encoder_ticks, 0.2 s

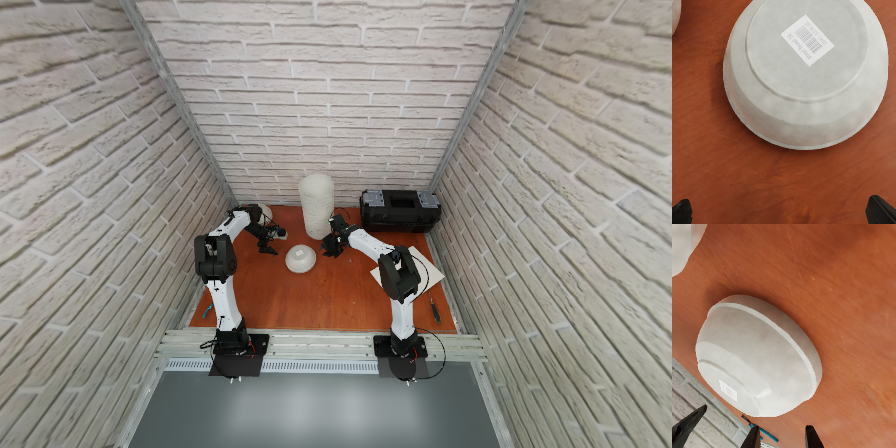R joints 33 114 88 -36 -26 78, 366 10 98, 11 59 -80, -61 -60 -52, 23. L joints 2 122 100 -70 32 100, 406 229 90, -1 -54 -84, -99 11 -5, 93. Camera -112 -50 877, 64 0 -77, 1 -100 1
2418,3344,3045,1636,1756,2935,23,2073,3436,3191,1248,2414,3180,93

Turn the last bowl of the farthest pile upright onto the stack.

2421,3352,3038,1640,1758,2938,24,2068,3439,3178,1220,2426,3184,93
